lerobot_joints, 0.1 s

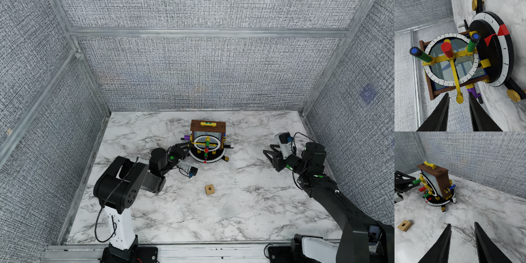R joints -6 70 34 9 -37 -16, 357 -239 179, 77 52 -37, 56 -83 0, 39. L joints -19 110 36 66 21 106, 418 95 117, 75 -64 -13, 5 25 -97, 35. Camera -119 60 885, 63 0 -78, -1 -100 0
{"right_j1.pos": -5.7, "right_j2.pos": 69.7, "right_j3.pos": 34.3, "right_j4.pos": 8.7, "right_j5.pos": -36.9, "right_j6.pos": -16.5, "right_grip.pos": 41, "left_j1.pos": -18.7, "left_j2.pos": 110.1, "left_j3.pos": 35.9, "left_j4.pos": 65.8, "left_j5.pos": 21.4, "left_j6.pos": 105.9, "left_grip.pos": 37}

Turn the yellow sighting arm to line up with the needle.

{"right_j1.pos": -5.7, "right_j2.pos": 69.7, "right_j3.pos": 34.3, "right_j4.pos": 8.7, "right_j5.pos": -36.9, "right_j6.pos": -16.5, "right_grip.pos": 42, "left_j1.pos": -18.9, "left_j2.pos": 110.4, "left_j3.pos": 36.6, "left_j4.pos": 65.1, "left_j5.pos": 20.3, "left_j6.pos": 104.7, "left_grip.pos": 36}
